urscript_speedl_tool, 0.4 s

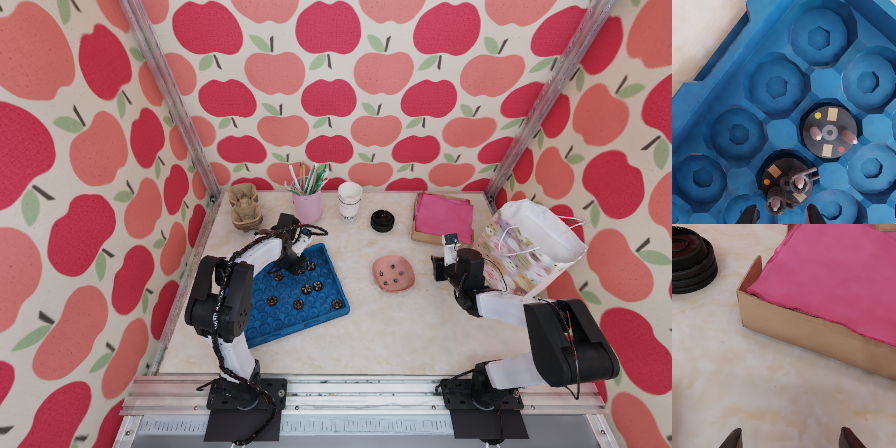R 347 796 507, -5 52 85, 99 -8 10, 47. L -127 831 488, 15 95 26, 86 0 -51, 25. Camera 875, 0 78 63, 100 0 0

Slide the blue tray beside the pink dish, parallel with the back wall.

speedl(in_tool([0.013, -0.143, -0.010, 0.09, -0.22, -0.07]), a=5) # right
rq_move(130) # right
speedl(in_tool([-0.062, -0.032, -0.039, 0.10, -0.02, -0.35]), a=5) # left
rq_move(128) # left
